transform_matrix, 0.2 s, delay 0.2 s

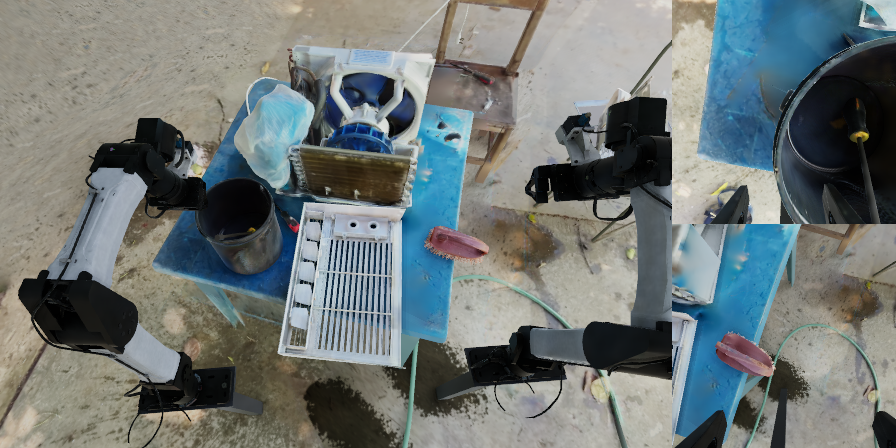R 275 -419 307, 48 0 -88, -1 -100 0, 95. L 365 334 215, 30 -3 -95, -13 -99 0, 50. Camera -110 24 882, 51 -1 -86, -7 -100 -3
right matrix: 0.879 -0.011 0.476 0.275 -0.012 -1.000 -0.001 -0.419 0.476 -0.005 -0.879 0.307; gripper: 0.095
left matrix: 0.947 -0.128 0.296 0.365 -0.124 -0.992 -0.034 0.334 0.298 -0.004 -0.955 0.215; gripper: 0.050

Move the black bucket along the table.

right matrix: 0.879 -0.010 0.476 0.275 -0.011 -1.000 -0.001 -0.419 0.476 -0.005 -0.879 0.307
left matrix: 0.947 -0.128 0.296 0.369 -0.123 -0.992 -0.035 0.334 0.298 -0.003 -0.955 0.203
